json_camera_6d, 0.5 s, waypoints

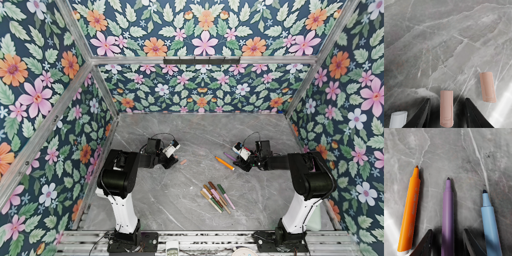R 248 179 1001, -55 13 83, 63 -59 51, 42. L -101 168 1014, 54 12 83, 65 57 -50, 41. Camera 903, -1 -64 -77
{"right": {"position": [0.248, 0.179, 1.001], "rotation": [-0.551, -0.798, -0.243, 0.628, -0.588, 0.509], "gripper": 0.042}, "left": {"position": [-0.101, 0.168, 1.014], "rotation": [0.538, -0.810, -0.233, 0.648, 0.574, -0.500], "gripper": 0.041}}

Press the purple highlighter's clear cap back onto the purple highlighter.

{"right": {"position": [0.249, 0.179, 1.002], "rotation": [-0.554, -0.797, -0.240, 0.630, -0.590, 0.505], "gripper": 0.000}, "left": {"position": [-0.101, 0.167, 1.014], "rotation": [0.537, -0.811, -0.232, 0.649, 0.573, -0.500], "gripper": 0.000}}
